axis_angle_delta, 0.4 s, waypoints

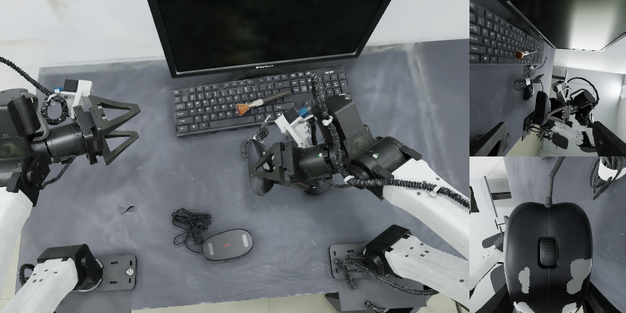R 167 -68 140, -1 81 -59, -3 -59 -81, 62. L 252 172 215, 38 -87 -30, 14 -26 96, 87. Camera -16 -2 821, 31 -1 -95, -5 -100 0

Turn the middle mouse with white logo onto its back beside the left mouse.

right position: 0.1 2.3 3.9; rotation: 0.99 -0.12 0.04 20.2; gripper: 4.8
left position: -1.7 -6.1 -0.3; rotation: -0.73 -0.13 -0.67 10.1; gripper: 8.8
